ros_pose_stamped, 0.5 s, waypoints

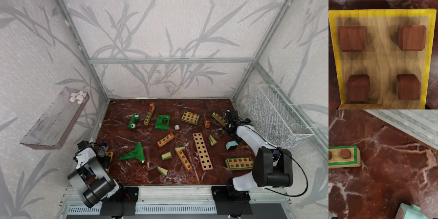R 316 -402 110, 28 -49 -83, -86 -50 1, 84. L 158 434 26, 12 -1 -99, 0 -100 1, 63. Camera -116 56 886, 64 0 -77, -1 -100 -1
right_pose: {position: {x: 0.3157, y: -0.4023, z: 0.1101}, orientation: {x: 0.829, y: -0.474, z: 0.254, w: 0.152}}
right_gripper: {position: 0.0841}
left_pose: {position: {x: 0.1575, y: 0.4341, z: 0.0261}, orientation: {x: 0.998, y: 0.001, z: 0.058, w: 0.004}}
left_gripper: {position: 0.0630}

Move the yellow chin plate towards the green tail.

right_pose: {position: {x: 0.3158, y: -0.4022, z: 0.1099}, orientation: {x: 0.829, y: -0.474, z: 0.254, w: 0.151}}
right_gripper: {position: 0.0834}
left_pose: {position: {x: 0.1627, y: 0.4363, z: 0.0290}, orientation: {x: 0.997, y: -0.004, z: 0.077, w: 0.002}}
left_gripper: {position: 0.0222}
